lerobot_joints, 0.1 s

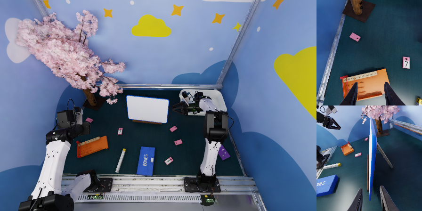R joints -3 123 94 -54 -78 -66, 432 -168 168, 9 97 -21, 94 -15 -29, 25. L joints 13 56 55 -50 2 5, 264 365 206, 63 12 -77, 15 -99 -4, 40. Camera -135 -51 894, 63 -1 -78, 0 -100 1
{"right_j1.pos": -3.1, "right_j2.pos": 122.8, "right_j3.pos": 94.3, "right_j4.pos": -54.5, "right_j5.pos": -77.8, "right_j6.pos": -65.9, "right_grip.pos": 26, "left_j1.pos": 13.1, "left_j2.pos": 55.9, "left_j3.pos": 54.8, "left_j4.pos": -49.7, "left_j5.pos": 1.6, "left_j6.pos": 5.0, "left_grip.pos": 42}

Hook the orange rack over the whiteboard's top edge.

{"right_j1.pos": -8.4, "right_j2.pos": 107.7, "right_j3.pos": 81.1, "right_j4.pos": -51.0, "right_j5.pos": -68.7, "right_j6.pos": -55.7, "right_grip.pos": 27, "left_j1.pos": 16.6, "left_j2.pos": 61.6, "left_j3.pos": 58.1, "left_j4.pos": -54.4, "left_j5.pos": 6.3, "left_j6.pos": 23.0, "left_grip.pos": 43}
